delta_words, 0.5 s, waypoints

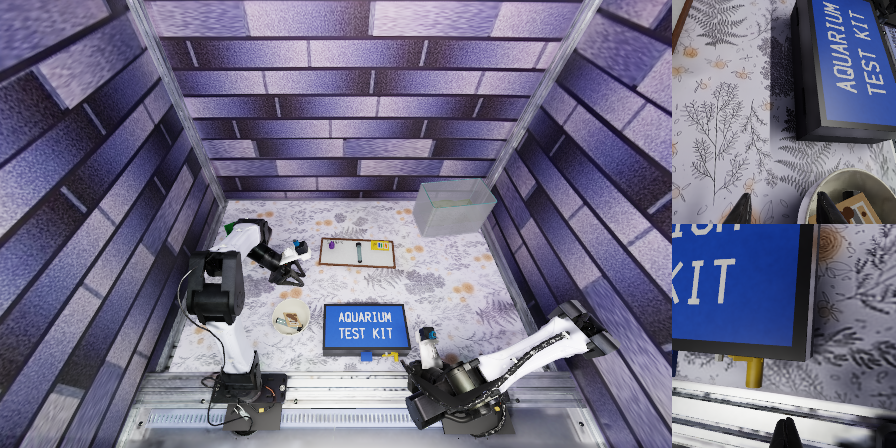R 209 807 179, -23 84 49, 97 23 7, 0. L -109 761 418, 74 64 -21, -2 -29 -96, 39. Camera 886, 0 76 65, 100 0 0

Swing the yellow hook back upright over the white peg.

R left 6 down 14 near 1 tipaway 1 tipleft 6 L right 0 tipaway 0 open 1
